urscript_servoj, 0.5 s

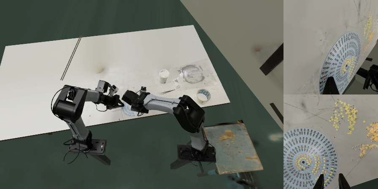R joints 61 115 79 -44 19 66, 248 21 47, 37 0 -93, -12 -99 -4, 24. L joints -12 100 37 -8 43 -25, 270 139 14, 11 -71 -70, 5 -70 72, 0. Camera -182 4 1000, 48 1 -88, 6 -100 2
servoj([1.0616, 2.0061, 1.3869, -0.7616, 0.3369, 1.1525]) # right
rq_move(190) # right
servoj([-0.2023, 1.7378, 0.6485, -0.1366, 0.7433, -0.4396]) # left
rq_move(255) # left

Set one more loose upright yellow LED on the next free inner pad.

servoj([0.9568, 1.8835, 1.2687, -0.5772, 0.1765, 0.5630]) # right
rq_move(187) # right
